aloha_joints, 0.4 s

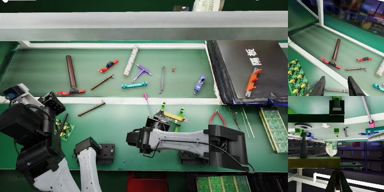R joints 82 96 57 -71 60 -68, 177 -70 137, 83 -30 -48, 34 94 -1, 8. L joints 30 29 54 -48 1 -8, 185 374 324, 80 45 -40, 53 -84 13, 39. Camera 3 5 773, 38 2 -92, 1 -100 -2
[0.528, 0.513, 0.943, -0.837, 0.020, -0.141, 0.41, 1.424, 1.683, 1.001, -1.231, 1.040, -1.184, 0.09]

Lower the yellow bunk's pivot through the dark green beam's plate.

[0.528, 0.513, 0.943, -0.837, 0.020, -0.141, 0.42, 1.423, 1.694, 0.983, -1.195, 1.037, -1.183, 0.00]
